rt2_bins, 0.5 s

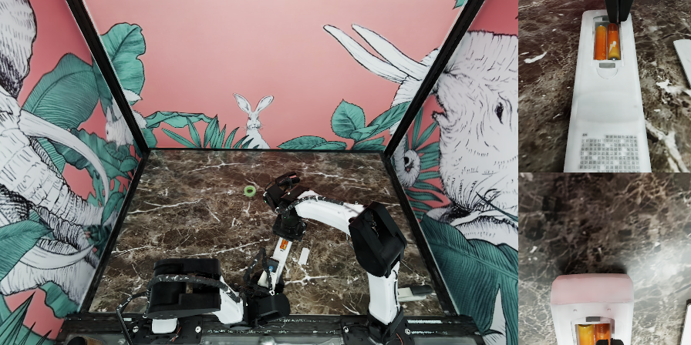R 278 -62 44, 2 -4 -100, -39 -92 3, 0. L 162 -7 15, 80 -34 -50, -38 -93 2, 48. Camera -128 47 889, 64 0 -77, 1 -100 1

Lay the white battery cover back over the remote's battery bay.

0 94 100 132 133 135 129 144 128 128 128 128 128 128 162
